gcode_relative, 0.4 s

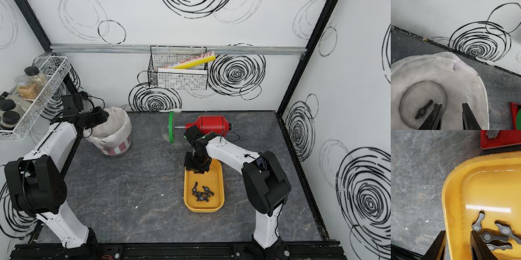R 307 -50 94, 7 30 -95, -9 -95 -30, 31. L 510 338 223, 78 -14 -61, 15 -90 40, 25. Camera -133 -55 883, 64 -1 -76, -1 -100 1

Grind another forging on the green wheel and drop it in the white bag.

T1 G91 G1 X-4.0 Y-1.4 Z-9.4 A-0.9 B1.7 C-3.5 S31.9
T2 G91 G1 X-0.4 Y1.0 Z-0.9 A0.2 B0.2 C0.1 S26.5
